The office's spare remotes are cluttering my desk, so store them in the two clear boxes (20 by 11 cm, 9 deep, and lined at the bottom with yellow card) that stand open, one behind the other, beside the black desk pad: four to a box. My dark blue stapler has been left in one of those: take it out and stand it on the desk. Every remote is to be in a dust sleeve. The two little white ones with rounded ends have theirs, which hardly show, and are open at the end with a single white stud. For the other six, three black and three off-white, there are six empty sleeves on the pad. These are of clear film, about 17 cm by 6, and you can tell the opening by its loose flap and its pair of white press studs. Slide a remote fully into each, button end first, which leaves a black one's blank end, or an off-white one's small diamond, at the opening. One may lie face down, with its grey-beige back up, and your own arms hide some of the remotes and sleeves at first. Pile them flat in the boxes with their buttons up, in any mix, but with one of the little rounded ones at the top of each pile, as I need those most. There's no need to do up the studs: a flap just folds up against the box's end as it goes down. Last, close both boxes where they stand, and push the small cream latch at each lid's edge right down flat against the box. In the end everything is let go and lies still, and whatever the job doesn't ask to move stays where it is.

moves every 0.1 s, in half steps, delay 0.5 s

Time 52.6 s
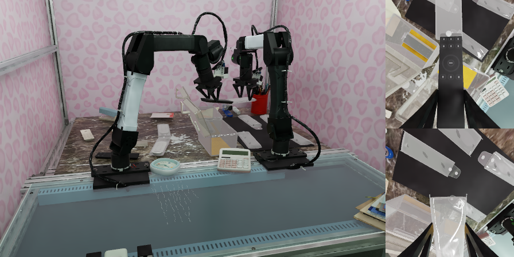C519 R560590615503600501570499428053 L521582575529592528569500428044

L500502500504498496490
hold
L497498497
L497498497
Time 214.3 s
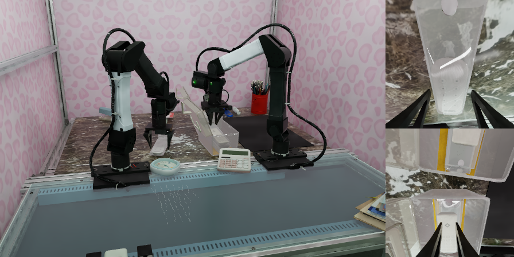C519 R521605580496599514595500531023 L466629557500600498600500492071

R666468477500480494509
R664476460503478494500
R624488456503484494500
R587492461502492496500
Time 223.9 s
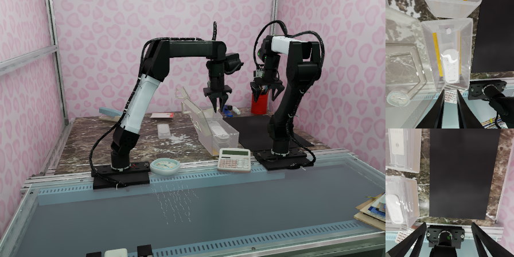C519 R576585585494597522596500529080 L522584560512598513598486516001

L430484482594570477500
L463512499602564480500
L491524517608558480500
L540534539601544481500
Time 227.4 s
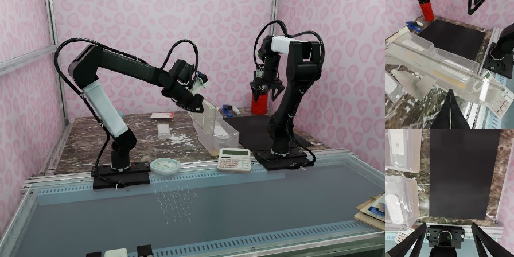C519 R576585585494597522596500529080 L513586554557563552567500426000

L537536550494502503500
L530532546496502501500
L532524542496500501500
L545508532
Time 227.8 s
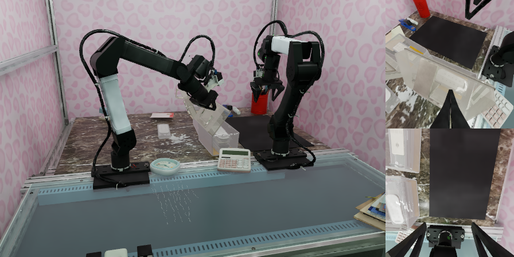C519 R576585585494597522596500529080 L524588560553570548567500426000

L555498522500502497500
L549500514
L538508511502502496500
L530518505
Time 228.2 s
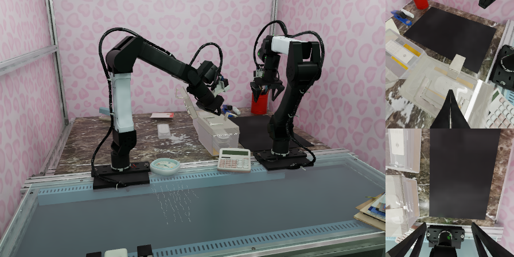C519 R576585585494597522596500529080 L529596568549574546568501427000

L525522503
L520526503
L516530502
L509530497
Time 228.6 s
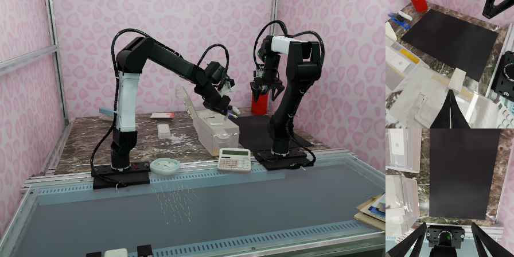C519 R576585585494597522596500529080 L536596572550573547568500427000

L500534494497500503500
L495532491496500504500
L492532491494500506500
L492530491494500506500
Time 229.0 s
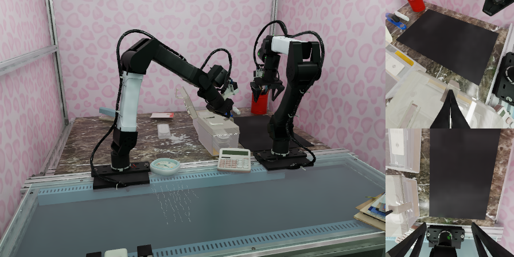C519 R576585585494597522596500529080 L539600573552572547567500426000

L492530491496500507500
L492530491494500508500
L490530490493500507500
L490528490494500508500
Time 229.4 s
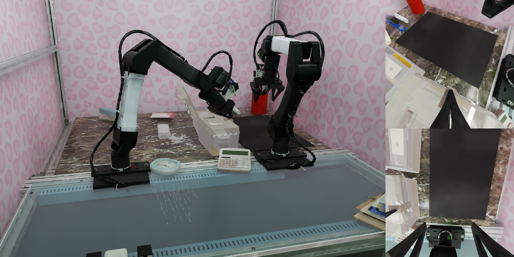C519 R576585585494597522596500529080 L540600574553570548567500426000

L490528490494500508500
L490528490494500508500
L490528490493500507500
L490526490493500507500
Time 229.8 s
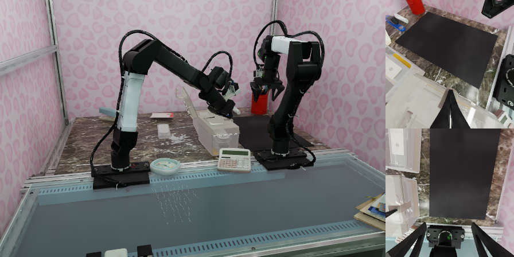C519 R576585585494597522596500529080 L540600574553570548567500426000

L490526490494502508500
L490526490494502508500
L490526490494502508500
L489526491494502508500
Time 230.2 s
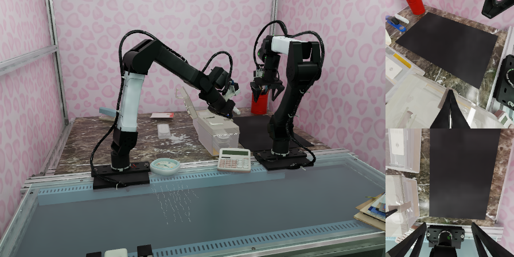C519 R576585585494597522596500529080 L540600574553570548568500426000

L489526491494502508500
L489526491494502508500
L489526491494500508500
L489526491494500508500
L489526491494500508500
L489526491494502508500
L489526491494502508500
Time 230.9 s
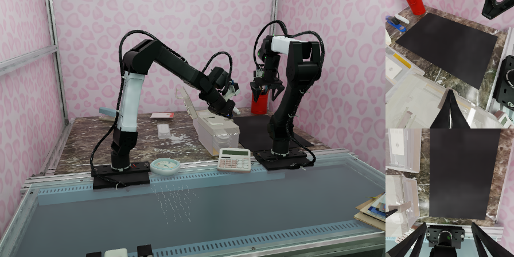C519 R576585585494597522596500529080 L541600574553569548568499426000

L489524491494502508500
L489526491494502508500
L480518488491502514500
L473512484488502517500
L466486488490500515500
L459460492490498515500
L426438507493490510540
L399416522498482504540
L366408540503470497540
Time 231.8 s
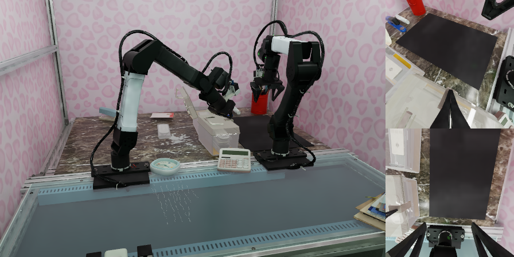C519 R576585585494597522596500529080 L540600574553570549568500427000

L349406551509462492533
L345412546512456489525
L345420543514452489509
L345428543516448490500
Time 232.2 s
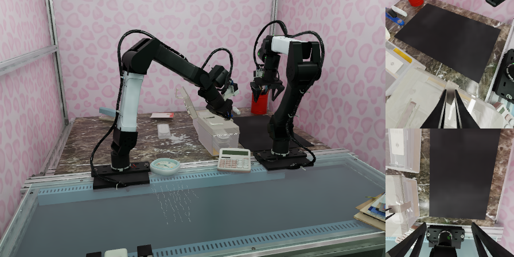C519 R576585585494597522596500529080 L533599572546577545569501428038

L342434543519444490500
L343438553521436488500
L346442559524430488500
L368452585527428485500
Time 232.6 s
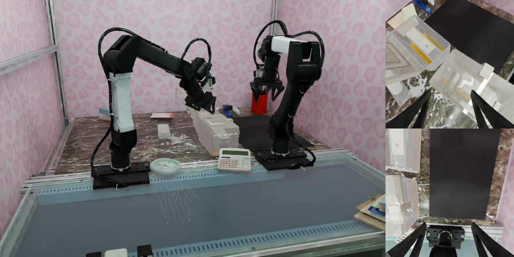C519 R576585585494597522596500529080 L508593578534578552583501444071

L386464607530430485500
L422490627531444487500
L450516642529456489500
L476540637527470491500
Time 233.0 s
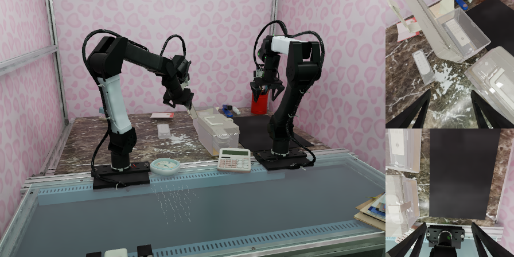C519 R576585585494597522596500529080 L483592584517577561596502472071

L489544633527478491500
L493526609526484492500
L492510588523488495500
L497466572527492493500
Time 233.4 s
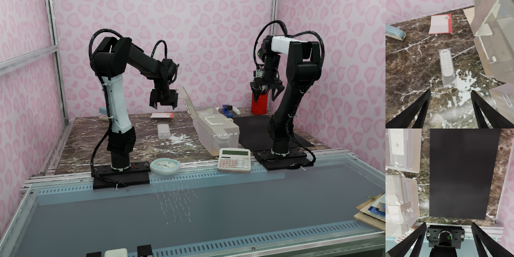C519 R576585585494597522596500529080 L467601597497577564600502502071

L503438567531494492500
L504422562531494492500
L503422558528494492500
L502426554527494493500
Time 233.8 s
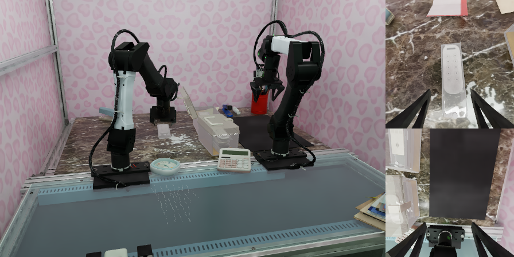C519 R576585585494597522596500529080 L464623606490581558599505510071

L502428551527496493500
L500436544523496495500
L499452528517498498500
L500464514511498497500
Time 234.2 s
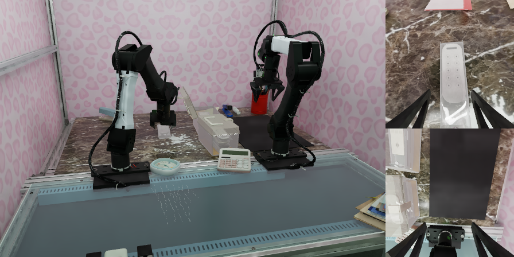C519 R576585585494597522596500529080 L464624607490580559599505510071

L500476506507500499500
L501488501
L500500500
L500504497
